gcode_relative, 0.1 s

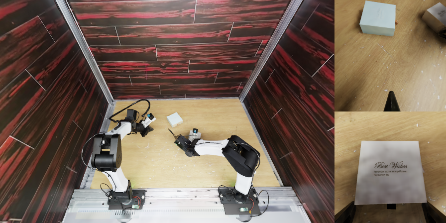R 309 -93 23, 62 -24 -75, -34 -94 2, 93. L 386 182 87, 29 -65 -70, -85 -51 12, 0. Camera -112 61 892, 63 1 -78, -1 -100 -3

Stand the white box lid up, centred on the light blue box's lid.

T1 G91 G1 X0.1 Y0.8 Z0.2 A0.5 B0.5 C0.0 S93.9
T2 G91 G1 X0.7 Y1.5 Z0.6 A-0.1 B-0.2 C0.0 S0.0
